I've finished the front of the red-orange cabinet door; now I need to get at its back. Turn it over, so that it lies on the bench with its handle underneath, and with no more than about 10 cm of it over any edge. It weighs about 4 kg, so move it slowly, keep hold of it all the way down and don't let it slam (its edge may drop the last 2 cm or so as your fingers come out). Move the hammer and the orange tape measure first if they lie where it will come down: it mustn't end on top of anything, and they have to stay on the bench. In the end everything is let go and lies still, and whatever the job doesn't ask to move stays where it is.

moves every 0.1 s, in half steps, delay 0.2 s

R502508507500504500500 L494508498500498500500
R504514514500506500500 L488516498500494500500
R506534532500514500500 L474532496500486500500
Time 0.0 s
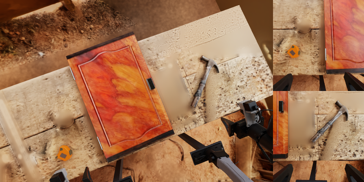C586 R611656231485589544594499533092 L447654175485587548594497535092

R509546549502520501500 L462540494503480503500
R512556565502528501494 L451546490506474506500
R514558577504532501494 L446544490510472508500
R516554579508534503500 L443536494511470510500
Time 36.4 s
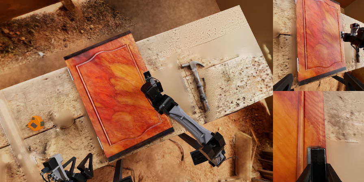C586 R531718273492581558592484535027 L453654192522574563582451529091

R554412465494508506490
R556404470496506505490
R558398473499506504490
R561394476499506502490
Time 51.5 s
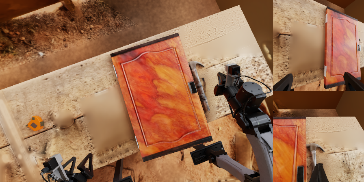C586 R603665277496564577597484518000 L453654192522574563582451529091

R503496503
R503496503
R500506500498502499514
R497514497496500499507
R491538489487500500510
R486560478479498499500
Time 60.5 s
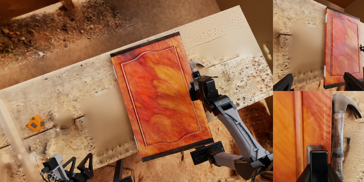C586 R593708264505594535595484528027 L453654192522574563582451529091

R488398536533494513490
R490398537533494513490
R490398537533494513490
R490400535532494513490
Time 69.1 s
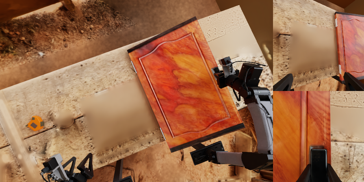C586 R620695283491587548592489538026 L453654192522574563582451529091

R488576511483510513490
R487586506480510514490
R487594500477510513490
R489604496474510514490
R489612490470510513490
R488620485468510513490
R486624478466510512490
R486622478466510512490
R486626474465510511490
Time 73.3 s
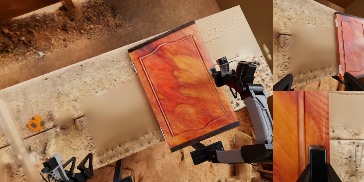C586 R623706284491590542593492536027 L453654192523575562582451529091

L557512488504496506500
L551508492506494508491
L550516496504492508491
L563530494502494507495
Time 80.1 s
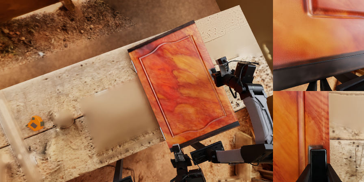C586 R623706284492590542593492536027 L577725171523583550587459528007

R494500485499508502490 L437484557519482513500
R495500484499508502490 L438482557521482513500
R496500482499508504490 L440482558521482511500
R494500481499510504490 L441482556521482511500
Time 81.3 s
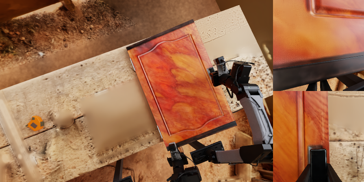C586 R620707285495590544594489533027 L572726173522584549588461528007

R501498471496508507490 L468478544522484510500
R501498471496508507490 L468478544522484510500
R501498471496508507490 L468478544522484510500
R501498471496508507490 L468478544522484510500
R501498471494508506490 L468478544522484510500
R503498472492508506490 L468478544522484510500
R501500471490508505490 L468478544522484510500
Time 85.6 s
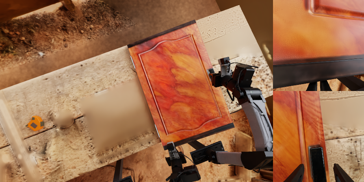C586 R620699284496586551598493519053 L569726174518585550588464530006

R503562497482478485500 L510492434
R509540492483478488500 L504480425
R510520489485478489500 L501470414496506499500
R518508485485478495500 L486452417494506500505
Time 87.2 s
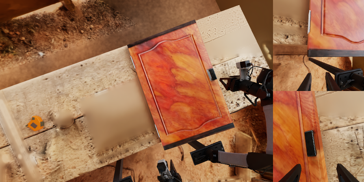C586 R630694276473586543596522517063 L553698165519578560583455532026

R510556476486472529500 L430482481487516508507
R507556473488472530500 L432486481485518508500
R501548479490472522500 L461502472483520507500
R500548481492474523500 L466504470483522507508
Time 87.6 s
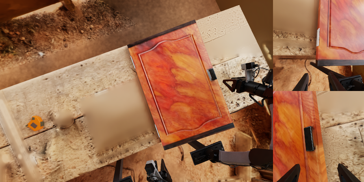C586 R634694274460583540592535518067 L538691169516576564582454534036

R500550481493474527500 L463504471484524505508
R503556480492476531505 L450494479484522503500
R502554482494476525505 L470498475485522501500
R498554480494476525500 L477496475483526501507
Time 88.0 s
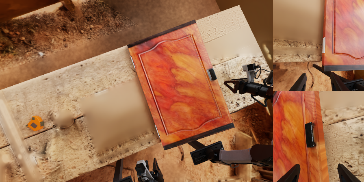C586 R636696271449578536586548518068 L525686173513575564582456535044

R494552481495476528500 L476498477483526501507
R496556480495478532500 L461488485484524499500
R496554480495480528500 L486488478487526496500
R496554480495480528500 L492482480487530494507
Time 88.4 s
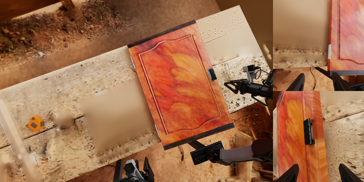C586 R637700270440573532580558517071 L513682175510576564582457537050

R494550481497480528500 L492476487488530492507
R494552481497480533500 L476462496491526489500
R494550479497482528500 L499464491494528487500
R492548478497482527500 L504462493496534488507
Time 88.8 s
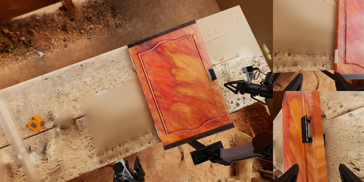C586 R638703269432567529573567516071 L501680176507578563582460540057

R492542478500482525500 L501464496496534488507
R492540480501484528500 L484456503496530486500
R494540481501486523500 L508464501496532486500
R492540480499486521500 L515466505497536484508
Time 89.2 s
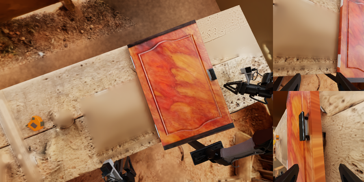C586 R638706268426562526567573515071 L490675178506577563582460541063

R491534482500486519500 L509468510497536484508
R493534483502486520500 L489460515499530483500
R493536483501488517500 L513464513501532484500
R493534483501488515500 L518462516501536484507
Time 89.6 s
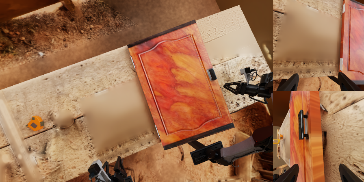C586 R638707268423558525563576515071 L480671180506578563582460542071

R493532483502488513500 L513462519502536482507
R493532483502488513500 L489452526502530482500
R492532485502488513500 L510462520504532482500
R494532485501488511500 L515462524506534481507
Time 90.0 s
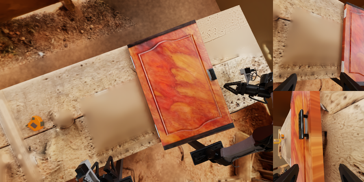C586 R638708267422557525561578515071 L470666182506578562582460542077

R495522490504490508500 L511462525506532481507
R496508492508490503500 L494454532506528481500
R497498497511492499500 L511462529508530482500
R500498500509494499500 L523466527509530480505
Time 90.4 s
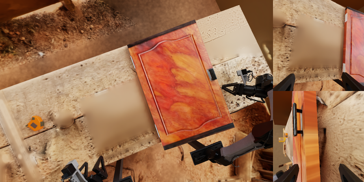C586 R637712266418553521556582513071 L461661184507578562582460541084

R500500500505496497500 L530470525507530479505
L525466527509526480500
L526470528509526480500
L533476526509526480500
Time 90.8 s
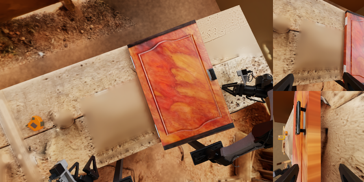C586 R637712265417552521556581519071 L454658186508578562582460540088

L538478525509524480500
L540478526509524480500
L540478526509524480500
L537478527509522480500
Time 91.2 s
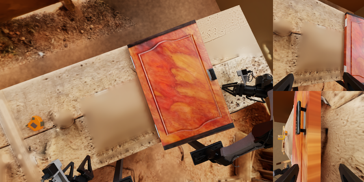C586 R637712265417552521556581519071 L450656187509578562583459539088

L537478527509522480500
L542480527509522480500
L546482526509522480500
L551486525509522480500
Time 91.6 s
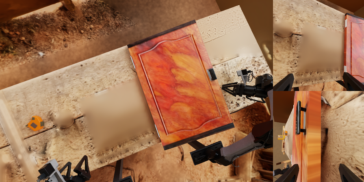C586 R637712265417552521556581519071 L448655188509578562583459539088

L551486524509522480500
L551486525510520482500
L551486525510520482500
L547486522510518482500
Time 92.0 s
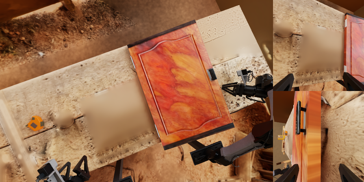C586 R637712265417552521556581519071 L447654188510578562583459538088

L540486518508516484500
L532488513506512487500
L523492508505508491500
L516496503504506495500
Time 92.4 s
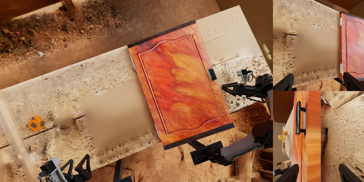C586 R637712265417552521556581518071 L451653190517576563582454533088

L508498501
hold
hold
hold
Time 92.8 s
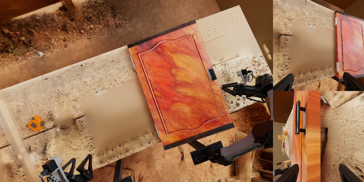C586 R637712265417552521556581518071 L453652191521574564582451530088

hold
R496502499
R491504497
R477506492
R466508489
R456502485
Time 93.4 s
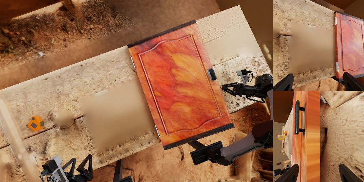C586 R637713265417552521556581518071 L453652191521574564582451529088

R450486492509500497500
R447482495513498494500
R448482497513498494500
R460480499514500496500
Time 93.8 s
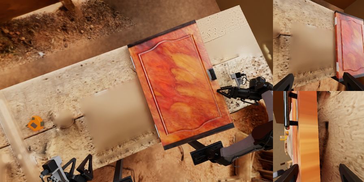C586 R631717261416552519554583513071 L453652191521574564582451529088

R466478501514502496500
R475478504514502496500
R479476506513500498500
R485476508511500498500
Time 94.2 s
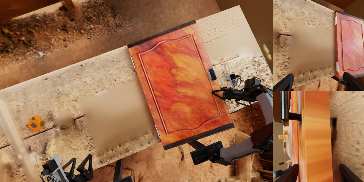C586 R625717259417553519555582514071 L453653191522574564582451529088

R489474507511500499500
R489474507511500499500
R490474505511500499500
R490476505511498499460
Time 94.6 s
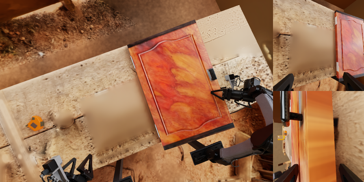C586 R624717259418553519556582514071 L453653191522574564582451529088

R490474505511498499460
R494488506509498497460
R496492505506498494460
R496492505506498496460
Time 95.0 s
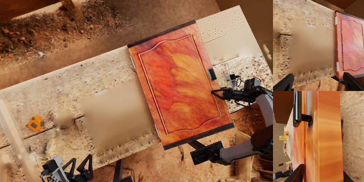C586 R623715259417551521554582516052 L453653191521574564582451530088

R496492505506498496460
R496488505506498496490
R496484505506498496490
R496476505506498496490
R496466507506498496490
R496456507506498496490
R496444507506498496490
R493434508506498496490
R493424508506498496490
R493414508506498496490
R492404510506498496490
R492394510506498496490
R492384510506498496490
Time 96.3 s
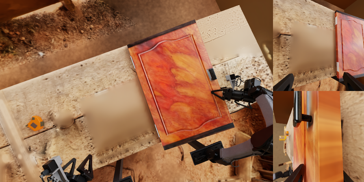C586 R623715259417551521554582516051 L453653191521574564582451530088

R490378509506500496490
R490374505
R488370504
R489364502
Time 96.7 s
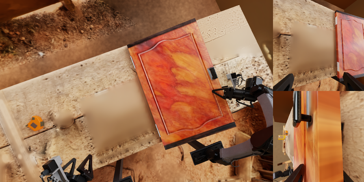C586 R624713260417552520556581517051 L453653191521574564582451530088

R489366502
R487368502506502500490
R487372500506504502490
R487376500508504503490
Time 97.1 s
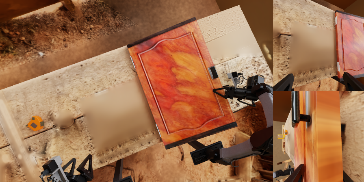C586 R624711261418554518557581517051 L453653191521574564582451530088

R487380500508504503490
R487380500508504503490
R487380500508506503490
R487380500508506503490
R490386499509506503490
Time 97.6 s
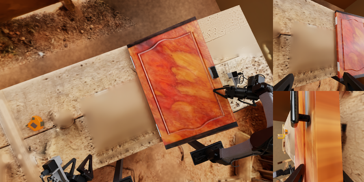C586 R623710261418554517557580517051 L453653191521574564582451530088

R490396499508506507490
R492416497506506508490
R496440499503506509460
R497466501502506511460
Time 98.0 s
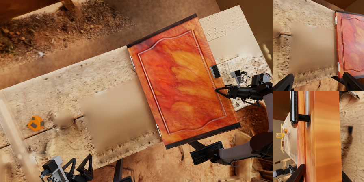C586 R622701261420557518559578519047 L453653191521574564582451530088

R503486503501506509460
R505496504500506506460
R505498504500506506460
R505498504500506506460
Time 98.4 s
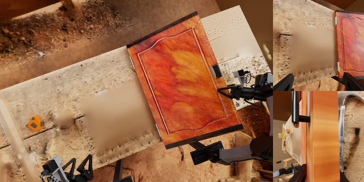C586 R621695261419555518558579520043 L453653191521574564582451530088

R505498504500506506490
R505500504501504504490
R504502501
R504504501
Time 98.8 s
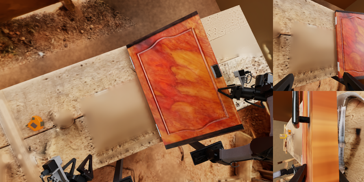C586 R621695261418554519557580520042 L453653191521574564582451530088

R504506501
R504506501
R504506501
R504506501
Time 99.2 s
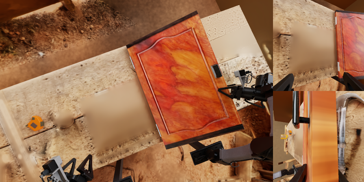C586 R621694261418553520556580519041 L453653191521574564582451530088

R502506501
R502506501
R502506501
R502504501
R502504501
hold
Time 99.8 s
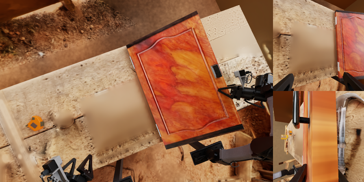C586 R621695261417553520556581519041 L453653191521574564582451530088

R502500501
hold
R500492500
R498486499
R496476499503500499490
R494466500
R490454499
R486440497505502497490
R482424496507502498490
R477412494508502496490
R475408494509500497490
R473406493509500497462
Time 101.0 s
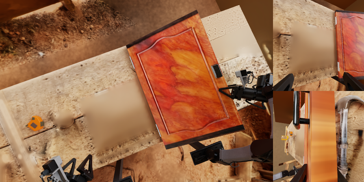C586 R620691261418552522556580519039 L453653191521574564582451530088

R470406494512498496463
R468402494515498494464
R468402495516498489465 L505498504
R467400497522498486490 L509494505501500498500
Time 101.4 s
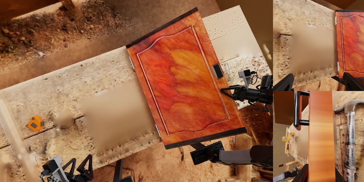C586 R617683260418553524557580519035 L453653191521574564582451530088

R466402499525498483467 L520488511502500494500
R468404502527498482467 L529480514503498492500
R469408504529498478468 L544470521506498489500
R470410507531498477490 L552458526506496487500
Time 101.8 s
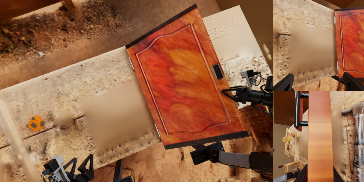C586 R612673258420554526559578520032 L455653191522574563582450529088

R472410509534500475490 L557446532511494487500
R471410511536500474490 L560438535513492487500
R470408513538502475490 L559438537513490485500
R468406513540502475490 L557434538515490486500
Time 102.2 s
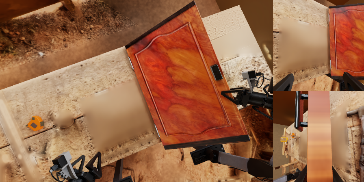C586 R606665256423558527563574522030 L464650194528572563579445528088

R466404514541504474490 L554432539515490486500
R465402518543504472490 L554430541516488489500
R462400519545506473490 L553432543515488488500
R461398523547506474490 L552438547515488486500
